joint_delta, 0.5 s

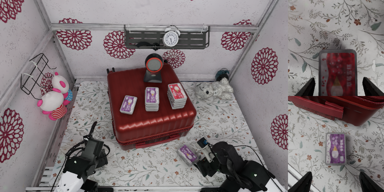R joints 39 28 30 -54 1 3, 136 -196 119, 49 36 -79, 60 -80 0, 80. L joints -17 36 24 -55 -15 -32, 155 303 69, 45 14 -88, 31 -95 0, 78. Camera -121 77 879, 64 -2 -77, -1 -100 1

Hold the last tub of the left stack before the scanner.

R500500500500500500501 L526524609421516551509
